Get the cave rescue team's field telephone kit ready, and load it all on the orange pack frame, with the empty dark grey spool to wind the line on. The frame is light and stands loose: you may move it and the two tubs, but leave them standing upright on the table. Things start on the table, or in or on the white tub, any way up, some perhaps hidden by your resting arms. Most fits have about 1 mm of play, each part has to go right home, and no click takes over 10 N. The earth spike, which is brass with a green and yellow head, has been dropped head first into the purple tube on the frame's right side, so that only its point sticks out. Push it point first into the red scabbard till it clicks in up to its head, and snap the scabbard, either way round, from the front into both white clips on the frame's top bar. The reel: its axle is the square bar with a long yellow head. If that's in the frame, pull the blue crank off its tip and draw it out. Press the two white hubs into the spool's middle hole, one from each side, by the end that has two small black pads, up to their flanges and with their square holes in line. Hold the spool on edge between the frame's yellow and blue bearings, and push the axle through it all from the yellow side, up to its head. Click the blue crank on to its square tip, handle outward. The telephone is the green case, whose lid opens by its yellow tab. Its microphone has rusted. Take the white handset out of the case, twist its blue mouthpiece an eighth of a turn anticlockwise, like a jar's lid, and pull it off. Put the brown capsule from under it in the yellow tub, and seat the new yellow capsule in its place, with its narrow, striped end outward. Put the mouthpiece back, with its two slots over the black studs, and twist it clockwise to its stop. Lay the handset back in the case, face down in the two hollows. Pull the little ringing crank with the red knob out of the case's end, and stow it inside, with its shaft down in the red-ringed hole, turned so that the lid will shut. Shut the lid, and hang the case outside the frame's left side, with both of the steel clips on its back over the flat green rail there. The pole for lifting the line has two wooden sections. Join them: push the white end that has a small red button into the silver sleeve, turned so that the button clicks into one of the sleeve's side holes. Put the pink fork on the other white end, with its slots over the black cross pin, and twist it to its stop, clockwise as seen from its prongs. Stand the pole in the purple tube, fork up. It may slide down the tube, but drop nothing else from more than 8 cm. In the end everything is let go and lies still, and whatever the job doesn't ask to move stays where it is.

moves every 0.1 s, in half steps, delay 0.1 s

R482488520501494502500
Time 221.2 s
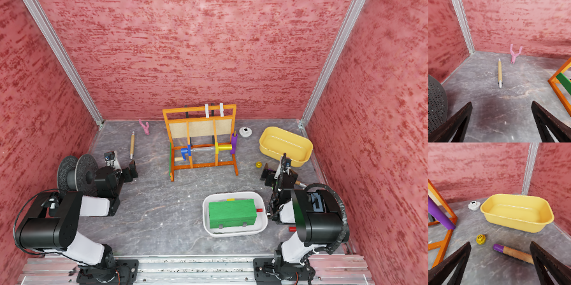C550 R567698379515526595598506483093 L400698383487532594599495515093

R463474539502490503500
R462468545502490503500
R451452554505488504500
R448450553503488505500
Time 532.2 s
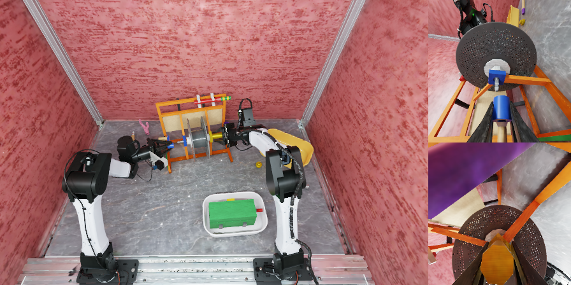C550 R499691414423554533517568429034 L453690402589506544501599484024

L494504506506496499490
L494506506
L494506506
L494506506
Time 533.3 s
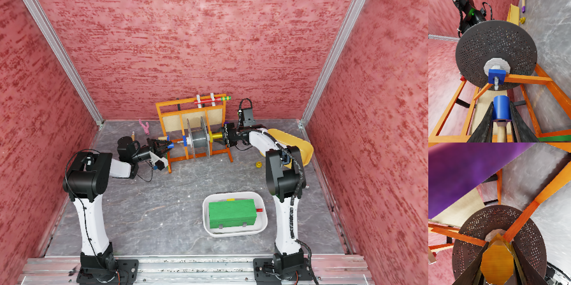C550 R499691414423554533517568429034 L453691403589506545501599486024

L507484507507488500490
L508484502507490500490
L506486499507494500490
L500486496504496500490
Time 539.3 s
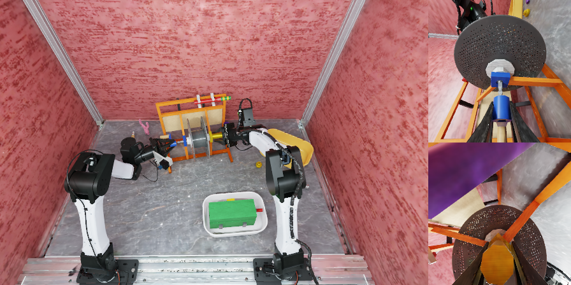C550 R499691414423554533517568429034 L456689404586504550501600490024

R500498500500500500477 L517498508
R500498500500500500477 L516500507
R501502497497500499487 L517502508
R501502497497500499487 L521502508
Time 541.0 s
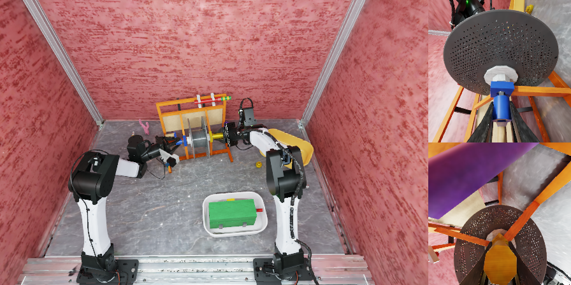C550 R500690414423554534516568428025 L462688406585506553500599488024

R472496482500490504490 L536500494504510500490
R472496482500490504490 L535498492504510500490
R472496482500490504490 L534500494506510499490
R473496483500490504490 L534500494506510499490
R473496483500490504490 L534500494506510499490
R473496483499490503490 L534500494506510499490
R473496483499490503490 L534498494506510499490
R473496483500490504490 L534498494506510499490
R473496483500490504490 L531498493504510500490
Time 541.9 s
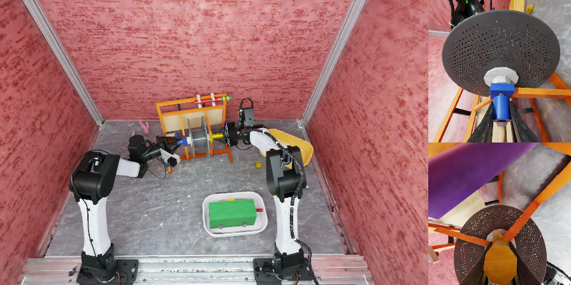C550 R499690414423554534516568429025 L463688406585506552500599488024

R476496484498492504490 L525498494504510500490
R476496484498492504490 L524498493504508500490
R476496484498492504490 L524498493506508499490
R476496484498492504490 L524498493506508499490
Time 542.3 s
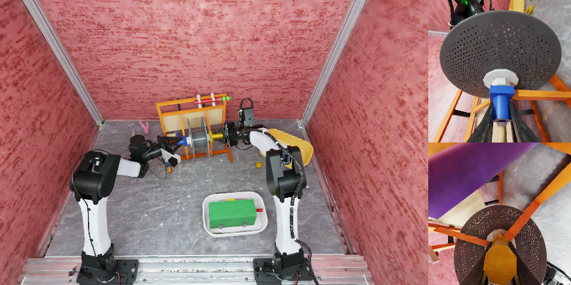C550 R499690414423554534516568429025 L463689406585506552500599488024

R476496484498492504490 L522498494506508499490
R476496484498492504490 L522498494506508499490
R477496486498492504490 L524498493506508499490
R477496486499492503490 L524498493506508499490
R477496486499492503490 L524498493506508499490
R477496486499492503490 L522498494506508499490
R477496486498492504490 L522498494506508499490
R477496486499492503490 L522498494504508500490
R477496486499492503490 L522498494504508500490
R477496486499492503490 L522498494504508500490
R477496486498492504490 L522498494504508500490
R477496486499492503490 L522498494504508500490
R484496489499494503526 L511500498502504499520
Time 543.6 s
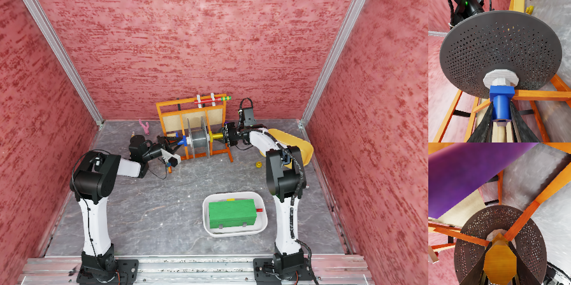C550 R499690414423554534516568429025 L463689406585506552500599488024

R489498493499496503526 L500500500500500500520
R500498500500500500518 L497502499500500500514
R510494513504502500500 L496512498
R510492513 L482512490
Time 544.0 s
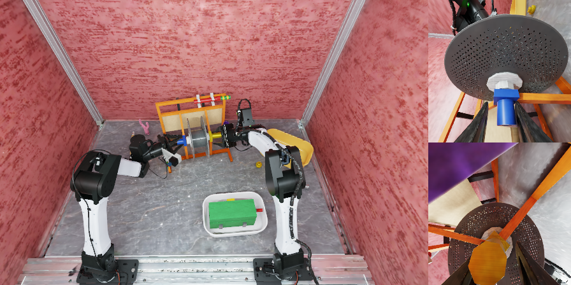C550 R498691412422555531517566427048 L464687406585504552501600491042

R510492513 L468512482
R522488510 L450510468
R534482510 L432508457
R546478507506502501500 L453486442486506497540
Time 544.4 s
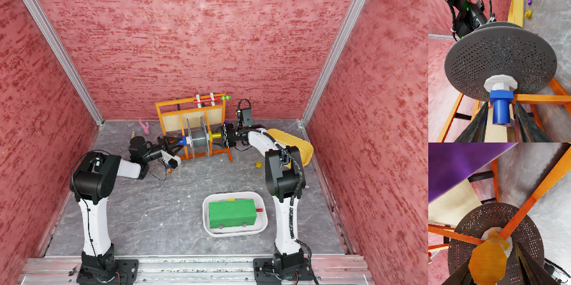C550 R498691412422555531518566427049 L463689403586506550500599488042

R558472507506504501500 L482466432479510492540
R577466507507506500500 L523458415466518490531
R596462507506508499500 L547466408456522489511
R607464510505510497500 L558482399444524490506
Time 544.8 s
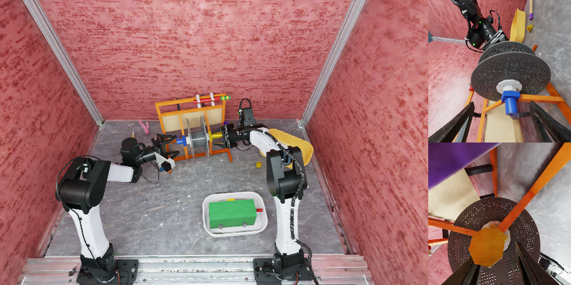C550 R498688409420553527520566428049 L463680394589504545503599485089

R619472514506514494500 L554498397436522492500
R600486518505516492500 L543508394431520495500
R576492521505514492500 L537508393432520497500
R557498521505514492500 L534510390430520501500
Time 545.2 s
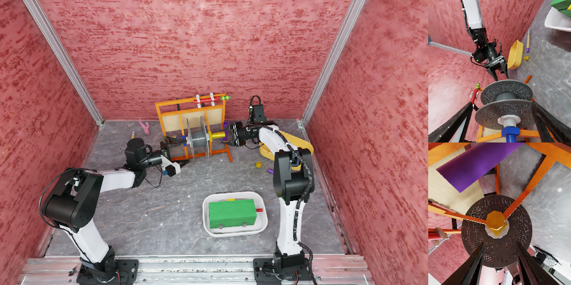C550 R507684408419552527519567428049 L475672377595507531505594465092

R554500523503514493500 L533514389428520502500
R553500526505516492500 L548536417414508513500
R554500528505516492500 L563558442401498523500
R554500528506516494500 L574584476395484539500
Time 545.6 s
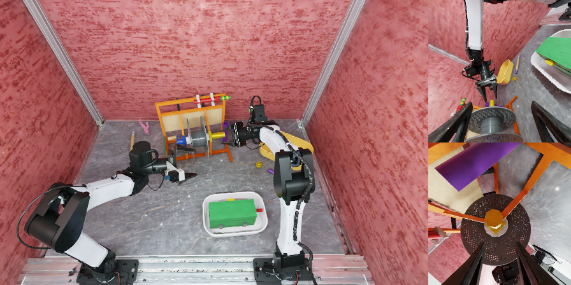C550 R507684407419552526519567428049 L485668360598513516499580440092

R554500528506516494500 L573592497395472550500
R554500528506516494500 L562612497400462563500
R554500528505516492500 L549632484404458573500
R554500528506516491500 L528634462414458581500
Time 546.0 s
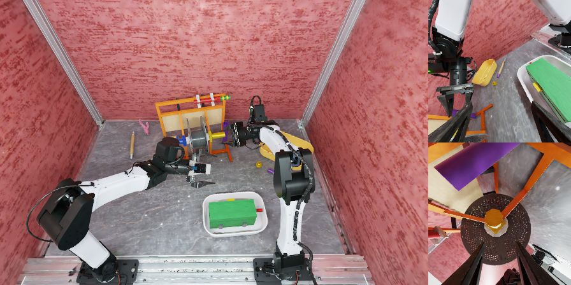C550 R507683407418552526519567428049 L503673356593535510491549413092

R551500525505514492500 L514628449422458588500
R545500524505514492500 L492618437435456594500
R542500523505514492500 L474608427445458597500
R542500523505514492500 L449598421457460599500
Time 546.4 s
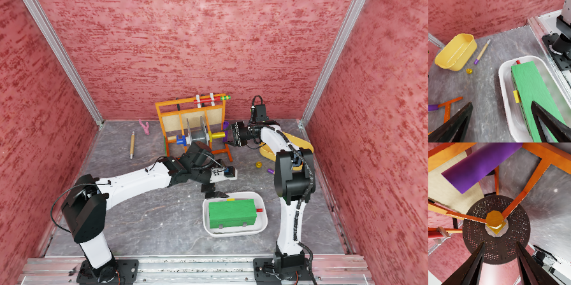C550 R508683408419552527519567428049 L514683346574567505492516402092

R542500523505514492500 L430588421467462600500
R542500523505514492500 L418574435478466591500
R542500523505514492500 L412560448486470581500
R539500521505512492500 L417550476490476560500
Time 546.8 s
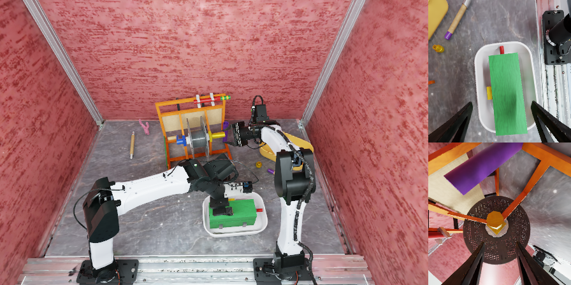C550 R510683408419552528518567428049 L515689332544590502500502400092

R527502517504508495500 L427542496494482544500
R511502507502504496500 L441538508494486529500
R502502503 L454532509496490524500
R502502503 L460530511495492519500
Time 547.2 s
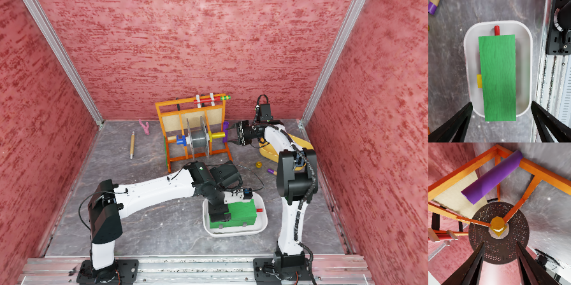C550 R514683410422553532516567428049 L510691328531595503505502400092

L462530511494494518500
L463528513494494518500
L464528510494494518500
L466528509494494518500
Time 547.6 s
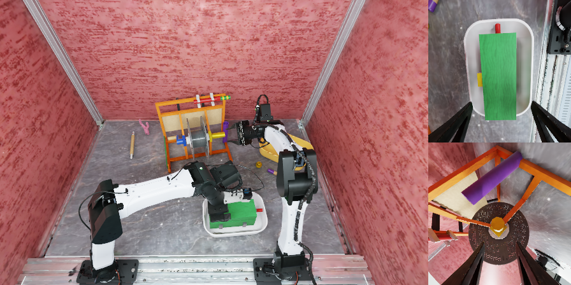C550 R514684410422554532517567428049 L509691328530595504506502400092

L466528509494494518500
L467528511494494518500
L467528511496494517500
L467528511496494517500
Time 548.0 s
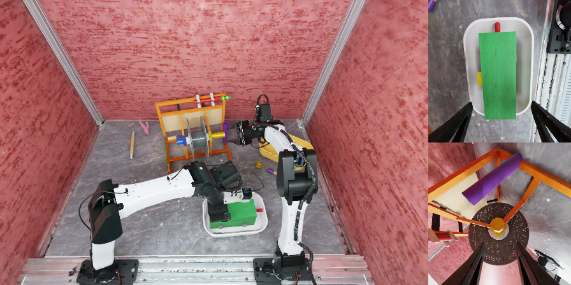C550 R514684410422554532517567428049 L509691328530595503506502400092

L467528511495494515500
L467528511495494515500
L467528511493494516500
L467528511493494516500
L467528511495496515500
L469528510495496515500
L500500500500500500500
hold
L498502504
L490504506
L483506510499496506500
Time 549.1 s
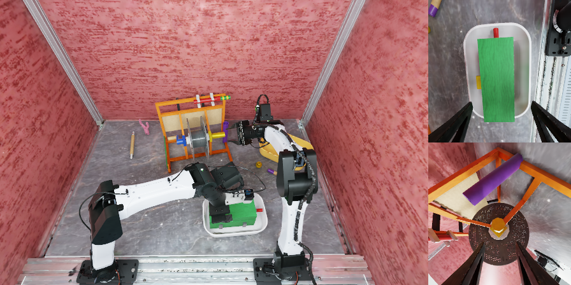C550 R514684410422554532517568428049 L511690327532595504505503400092

L483506510497496507500
L480506510497496507500
L456522520493492516500
L434540526490488525500
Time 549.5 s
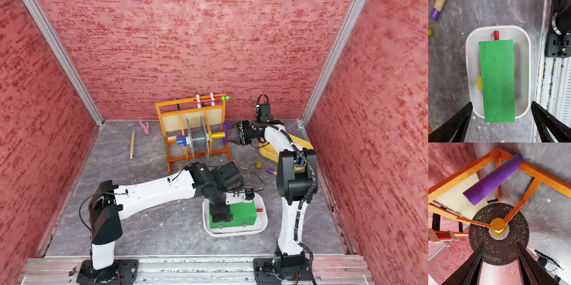C550 R514684410422554532517568428049 L512690328533594505505503400092

R498502501 L430542524489488528500
L420550523487488532500
R497502499501500502500 L420556519486490534500
L420560514485490537500
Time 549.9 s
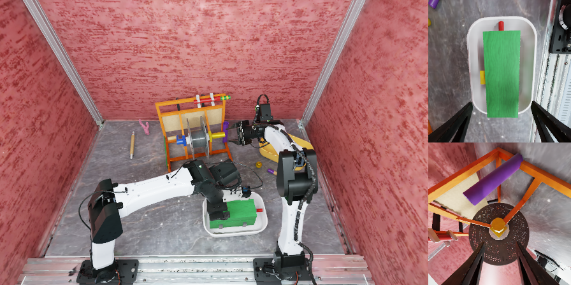C550 R514684411422554533517568429049 L508691330529596504508502400092

L427556512486492534500
L437548508489494528500
L446538507491494524500
L458530505494496518500
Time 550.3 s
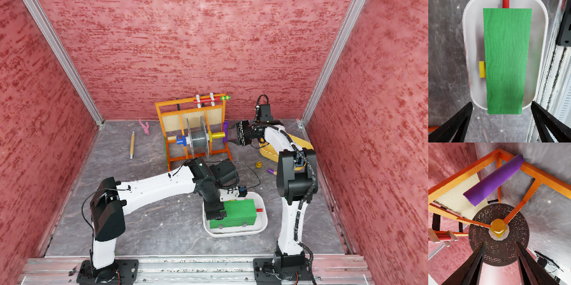C550 R514684411422553533517569429049 L504694331523597502510499400092

L466524502495498515500
L472522503496498512500
R499496498 L476518503496498509500
L479516504498498508500
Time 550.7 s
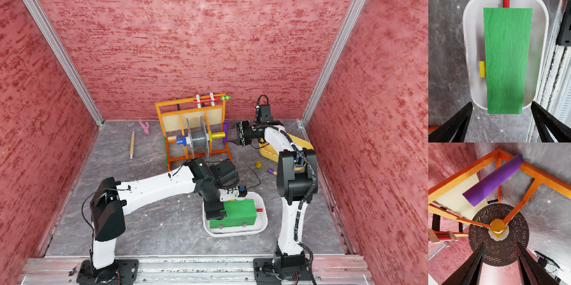C550 R514684411422553533517568429049 L504694331523597502510499400092

L483514503497498507500
L484510500499500506500
L481512500497500507500
L478512502498498508500
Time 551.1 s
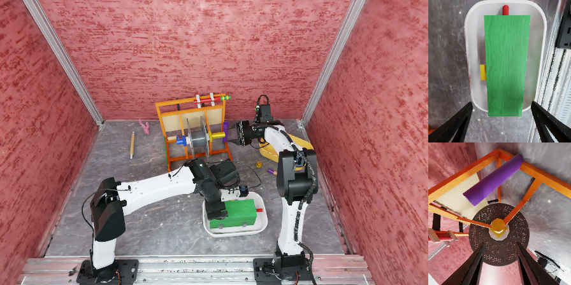C550 R514684411422553533516568429049 L506693331525597503509500400092

L473514502496498509500
L472514503496498509500
L472514503496498509500
L470514504496498512500
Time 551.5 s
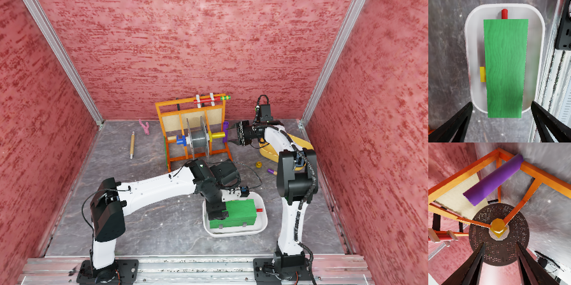C550 R514684411422553533516568429049 L507693331526597503509501400092

L469514503496498512500
L469514503496498512500
L469514503496498512500
L469514503496498512500
L469514503496498512500
L472514503495498510500
L477512500496498509500
L480512503497498507500
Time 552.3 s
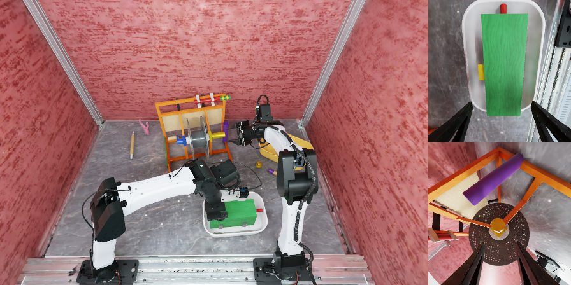C550 R514684410422553533516568429049 L505693330524597502509500400092

L484510505
L484510505
L484510505
L486510504
L486510504
L486510504
L486510504
L486510504
L486510504
L490508504
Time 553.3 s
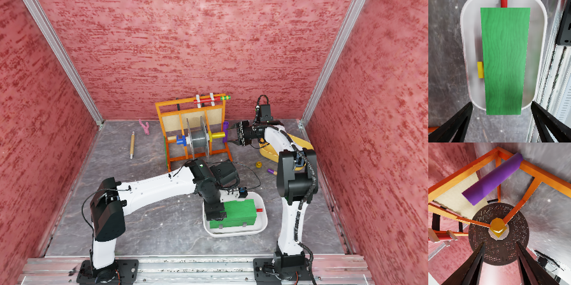C550 R514684410422553533516568429049 L504694330522597501509499400092

L494504501
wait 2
L503500498502502499500
L510498494502504496500
L516496492502504496500
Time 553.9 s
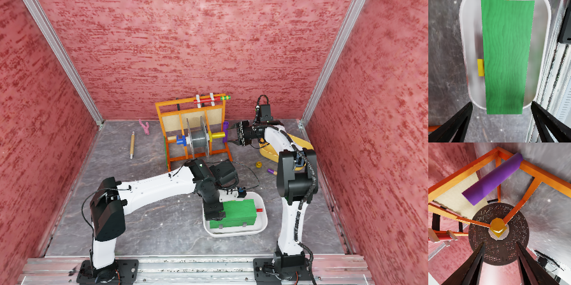C550 R514684410422553533516568429049 L503695330521598501510499400092

L516496492504504495500
L515494498504502495500
L514494496504502495500
L514494496
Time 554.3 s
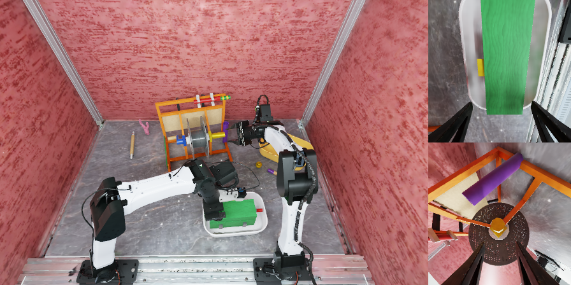C550 R514684410422553533516568429049 L503695330521598501510499400092

L514494496
L514494496
L514494496
L512494497
L514494496
L514494496
L512494497
L512494497
L514494496
L514494496
L517510494503504493500
L520522495503504493500
L522530494503504493500
L525520494503504493500
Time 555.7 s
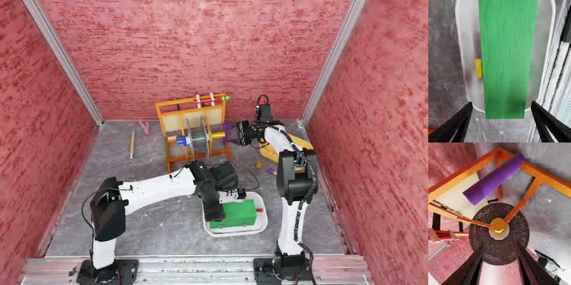C550 R514684410422553533516568429049 L503697330521598501510499400092

L527518495505504492500
L526518496503504493500
L523524495503504493500
L521524496501502494500
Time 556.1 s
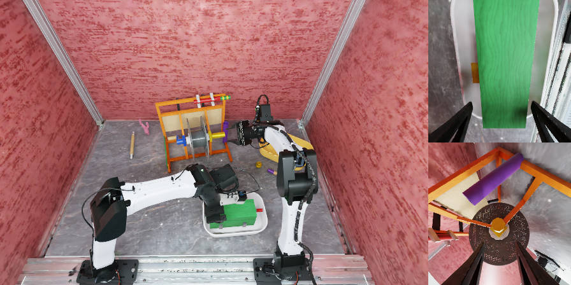C550 R514684410422553533516568429049 L505700330523597502509500400092

L520526495
L522524494
L522520494
L519518493
